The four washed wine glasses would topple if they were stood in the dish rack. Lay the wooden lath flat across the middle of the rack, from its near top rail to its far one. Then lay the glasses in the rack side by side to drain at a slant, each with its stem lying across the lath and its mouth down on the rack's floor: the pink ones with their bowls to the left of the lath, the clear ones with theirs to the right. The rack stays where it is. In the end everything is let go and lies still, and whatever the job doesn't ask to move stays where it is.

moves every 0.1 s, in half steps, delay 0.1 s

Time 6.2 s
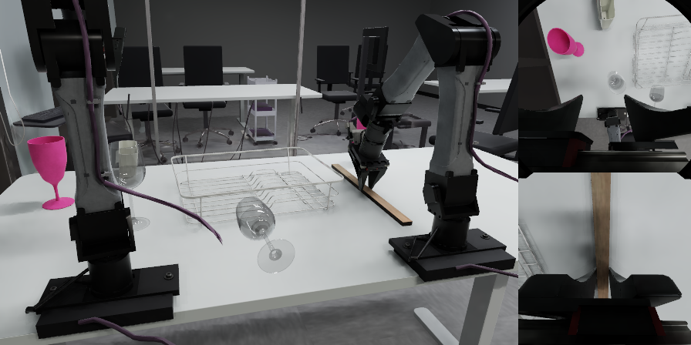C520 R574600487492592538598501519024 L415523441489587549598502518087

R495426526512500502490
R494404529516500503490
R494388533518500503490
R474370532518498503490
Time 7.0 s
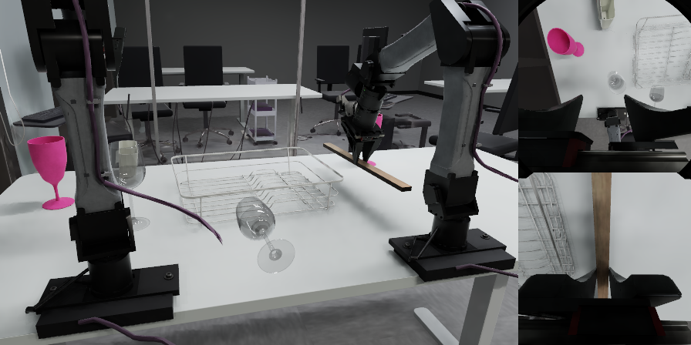C520 R563575486489593535596501526024 L415523441489587548598502518087

R379410516512506502490
R377444507508510502490
R373460506508512502490
R371472502510514502490
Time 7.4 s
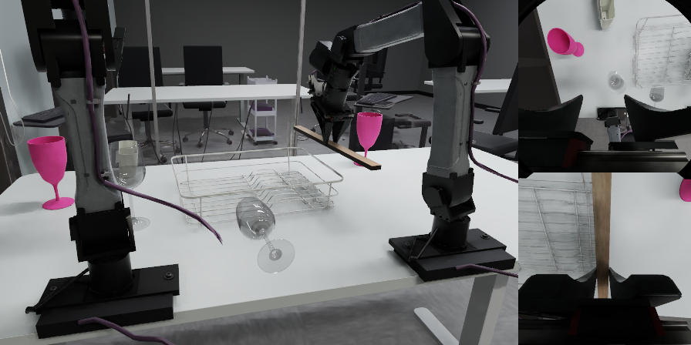C520 R540567485487593535595501531024 L415523441489587548598502518087

R369474502510516502490
R369478502510516502490
R369482504511516504490
R377488503511514504490
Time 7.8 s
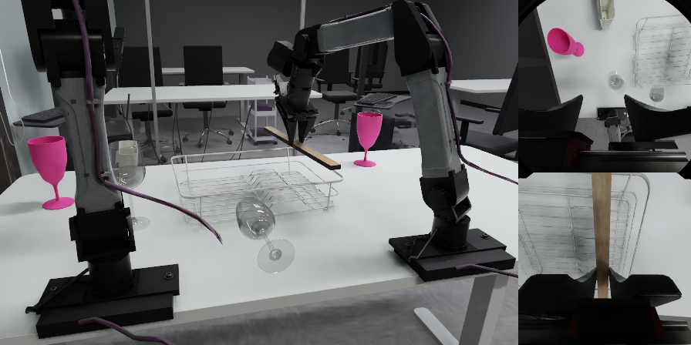C520 R517567483488593535595500531024 L415523441489587548598502518087

R386492501511514506490
R406500502509514506490
R420508503509512506490
R450518505506512501490
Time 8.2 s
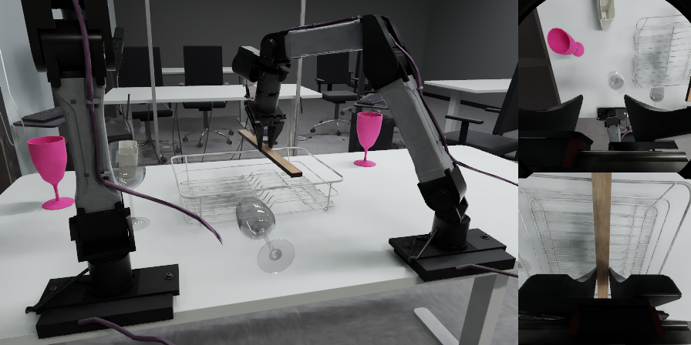C520 R500571480487592536595501530024 L415523441489587548598502518087

R471526505504510499490
R486518510506510501490
R492510511508508502490
R500502508506506499490
